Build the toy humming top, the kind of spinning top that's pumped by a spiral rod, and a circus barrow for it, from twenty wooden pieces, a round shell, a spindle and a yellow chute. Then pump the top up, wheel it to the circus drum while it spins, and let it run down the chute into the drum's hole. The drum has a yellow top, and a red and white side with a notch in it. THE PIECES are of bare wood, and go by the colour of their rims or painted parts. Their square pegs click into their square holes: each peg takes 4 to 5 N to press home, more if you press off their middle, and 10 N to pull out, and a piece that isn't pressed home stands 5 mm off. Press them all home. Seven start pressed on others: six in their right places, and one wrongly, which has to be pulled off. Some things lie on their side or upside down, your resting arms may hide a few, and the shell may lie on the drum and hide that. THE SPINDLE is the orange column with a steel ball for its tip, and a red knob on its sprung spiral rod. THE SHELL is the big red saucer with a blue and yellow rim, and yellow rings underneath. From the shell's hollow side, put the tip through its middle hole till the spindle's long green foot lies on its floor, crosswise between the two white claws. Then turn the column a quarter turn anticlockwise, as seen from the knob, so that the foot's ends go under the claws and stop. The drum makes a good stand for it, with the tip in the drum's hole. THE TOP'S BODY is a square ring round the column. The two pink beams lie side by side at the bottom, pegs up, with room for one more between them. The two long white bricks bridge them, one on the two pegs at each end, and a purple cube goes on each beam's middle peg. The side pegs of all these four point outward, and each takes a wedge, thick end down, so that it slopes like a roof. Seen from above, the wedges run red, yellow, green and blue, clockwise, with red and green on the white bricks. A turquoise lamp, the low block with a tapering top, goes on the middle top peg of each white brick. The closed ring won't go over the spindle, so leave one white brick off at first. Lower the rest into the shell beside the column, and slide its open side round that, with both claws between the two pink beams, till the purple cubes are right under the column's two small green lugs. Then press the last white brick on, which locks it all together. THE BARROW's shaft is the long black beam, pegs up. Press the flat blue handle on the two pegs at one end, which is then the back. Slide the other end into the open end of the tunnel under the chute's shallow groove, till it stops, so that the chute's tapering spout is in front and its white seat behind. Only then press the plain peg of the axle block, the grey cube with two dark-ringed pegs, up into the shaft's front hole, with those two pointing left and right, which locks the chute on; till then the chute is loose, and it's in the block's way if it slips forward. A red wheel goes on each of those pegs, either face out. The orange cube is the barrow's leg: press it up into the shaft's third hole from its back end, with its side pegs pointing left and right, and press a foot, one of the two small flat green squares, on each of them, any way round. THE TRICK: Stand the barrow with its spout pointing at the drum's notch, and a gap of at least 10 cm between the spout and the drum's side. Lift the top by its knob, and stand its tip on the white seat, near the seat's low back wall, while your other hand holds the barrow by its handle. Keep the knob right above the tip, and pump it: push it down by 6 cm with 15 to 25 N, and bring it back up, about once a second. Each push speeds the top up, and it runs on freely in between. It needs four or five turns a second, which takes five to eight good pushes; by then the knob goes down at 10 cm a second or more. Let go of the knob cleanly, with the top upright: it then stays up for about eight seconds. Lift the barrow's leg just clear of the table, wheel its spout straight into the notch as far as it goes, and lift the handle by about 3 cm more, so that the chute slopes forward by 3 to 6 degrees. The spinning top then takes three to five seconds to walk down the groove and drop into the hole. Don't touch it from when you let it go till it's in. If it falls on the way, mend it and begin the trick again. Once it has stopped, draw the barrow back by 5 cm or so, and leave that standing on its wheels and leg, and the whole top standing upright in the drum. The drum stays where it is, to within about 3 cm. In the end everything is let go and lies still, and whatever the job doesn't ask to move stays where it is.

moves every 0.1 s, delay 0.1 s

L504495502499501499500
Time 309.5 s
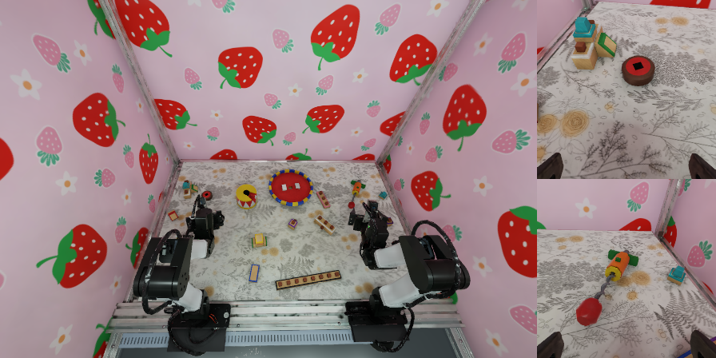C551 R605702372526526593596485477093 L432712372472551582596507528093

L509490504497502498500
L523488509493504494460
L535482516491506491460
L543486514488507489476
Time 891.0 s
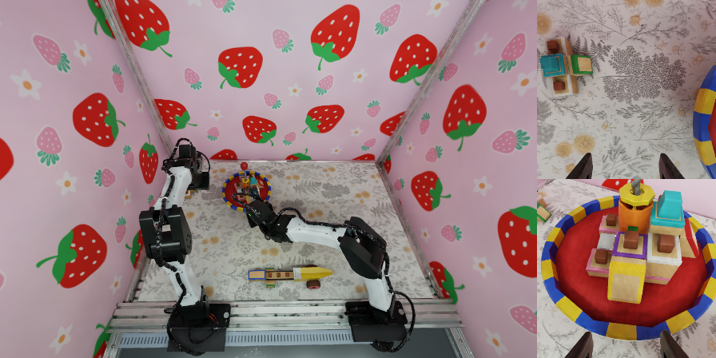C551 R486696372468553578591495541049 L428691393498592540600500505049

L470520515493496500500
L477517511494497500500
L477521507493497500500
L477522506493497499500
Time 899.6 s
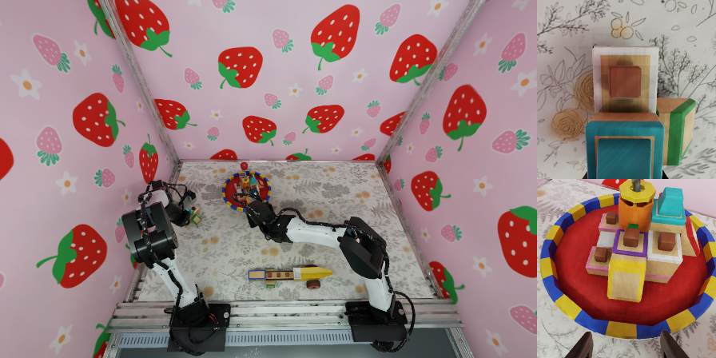C551 R486696372468554578591495541049 L410722366513598516588496453032

L504490500508504501490
L503487503508503501490
L502485505508502500490
L501484506507501500490
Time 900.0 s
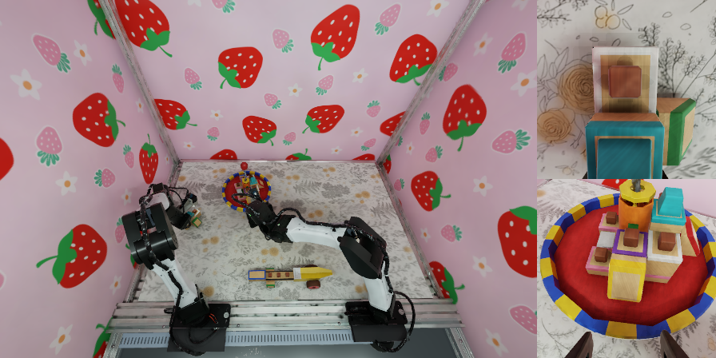C551 R486696372468554578591495541049 L411724364513598517587496451032

L501483506507501500490
L502484506507501500490
L502484506507501500490
L502486505506500500490
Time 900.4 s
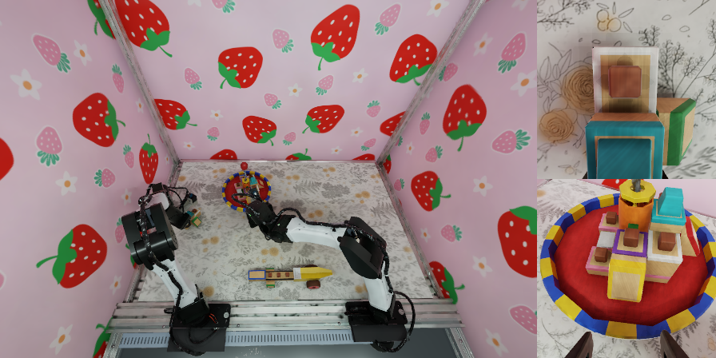C551 R486696372468554578591495541049 L411722365514597519587498450032

L502491503504500500490
L501498501
L501502499
L501502499
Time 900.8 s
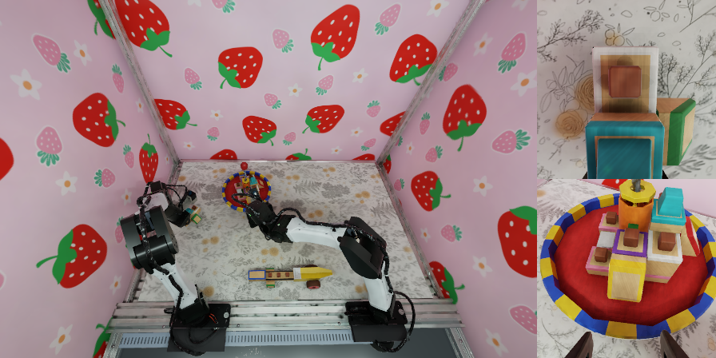C551 R486696372468554578591495541049 L411719366514596523586500450032

hold
hold
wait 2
L500505500
L500509500
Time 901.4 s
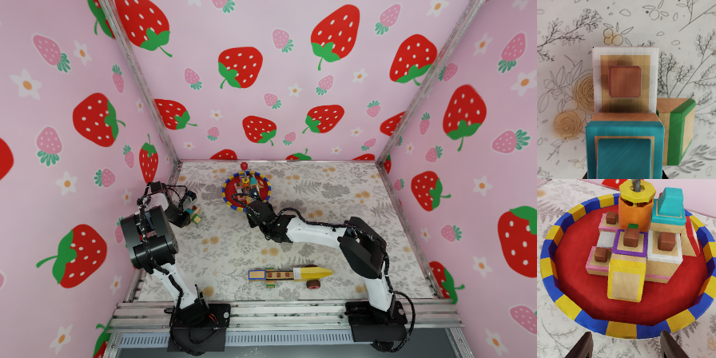C551 R486696372468554578591495541049 L411719366514596523586500450032

L500511499
L500513499
L499512500
L499513500
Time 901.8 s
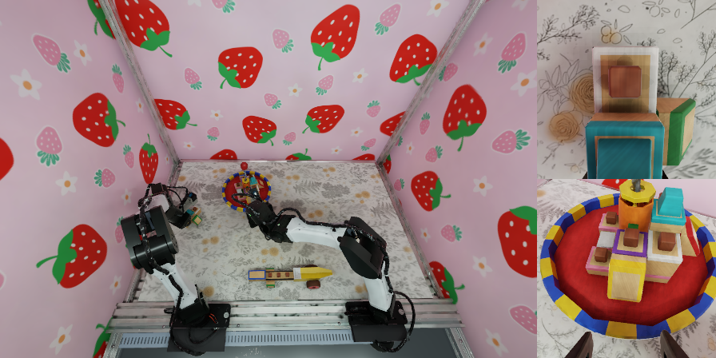C551 R486696372468554578591495541049 L411721366513596524586500450032

L499515500
L500515499
L500514499
L500512499
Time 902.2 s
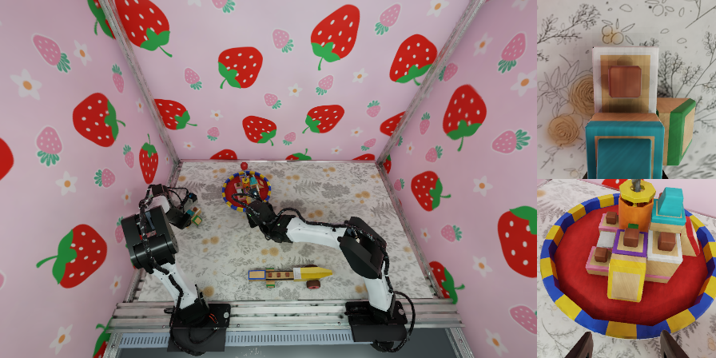C551 R486696372468554578591495541049 L411722366513596525586501450032

L500510499
L500510498
L500510498
L500509498
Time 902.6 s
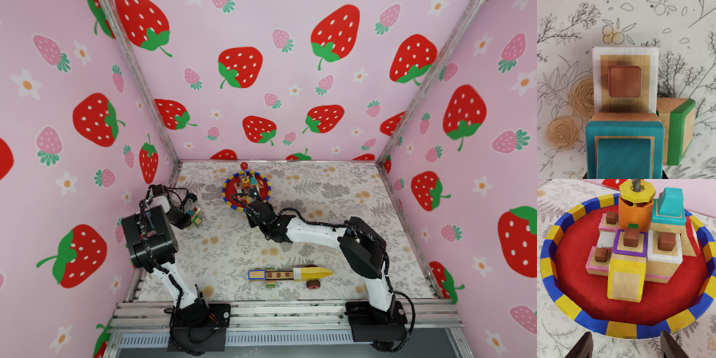C551 R486696372468554578591495541049 L411723366513596524586501450032

L500505499
hold
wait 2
L499501500500500501514
L499501500500500501514
